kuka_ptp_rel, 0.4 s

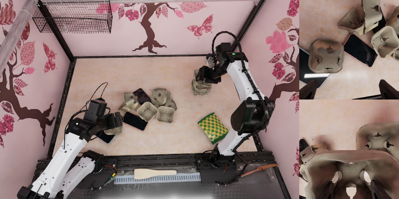R joints 0 102 98 -69 -18 7, 389 -257 196, 26 30 -92, -4 -95 -32, 54. L joints -21 47 43 -56 5 -33, 187 213 149, 43 -26 -87, 9 -94 33, 92. Camera -126 47 917, 49 -2 -87, -4 -100 0

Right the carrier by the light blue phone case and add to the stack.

R: PTP_REL {A1 0.62, A2 0.41, A3 -0.16, A4 0.94, A5 6.68, A6 -1.53}
R: GRIP(65.7)
L: PTP_REL {A1 -2.68, A2 0.41, A3 0.06, A4 -2.03, A5 -4.71, A6 2.12}
L: GRIP(92.5)
